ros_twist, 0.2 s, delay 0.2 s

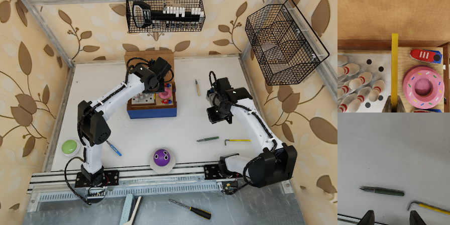R 219 -263 145, 16 5 -99, 26 -96 0, 40. L 390 16 177, 50 0 -87, -1 -100 0, 6. Camera -141 -33 889, 48 -2 -88, -6 -100 -1

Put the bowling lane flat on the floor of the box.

right_twist: {linear: {x: 0.000, y: 0.000, z: 0.000}, angular: {x: 0.00, y: 0.00, z: 0.00}}
right_gripper: {position: 0.040}
left_twist: {linear: {x: 0.000, y: 0.000, z: -0.004}, angular: {x: 0.00, y: 0.00, z: 0.00}}
left_gripper: {position: 0.000}
